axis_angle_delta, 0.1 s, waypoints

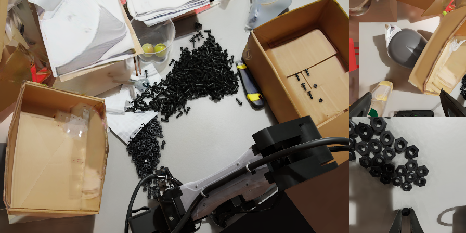R 39 -58 14, 2 0 -100, -24 -97 0, 9. L 269 274 304, 43 -2 -90, -1 -100 2, 92. Camera -14 -18 932, 29 -19 -94, -55 -84 0

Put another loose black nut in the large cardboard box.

right position: 0.3 0.5 1.0; rotation: -0.96 -0.29 -0.05 0.3; gripper: 0.4
left position: 0.0 0.0 0.0; rotation: -0.23 -0.96 0.14 0.1; gripper: 9.2
